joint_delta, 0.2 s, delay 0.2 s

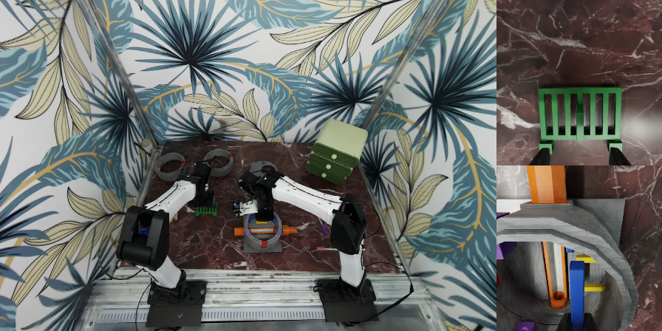R joints 51 115 99 -74 1 -40, 247 -7 115, 0 -1 -100, 100 2 0, 7. L joints -13 94 62 -44 -3 -13, 327 239 69, 21 0 -98, -1 -100 0, 43. Camera -99 68 890, 61 -2 -79, -1 -100 2

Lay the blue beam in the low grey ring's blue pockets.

R498503484519499500493 L500499500500500500499
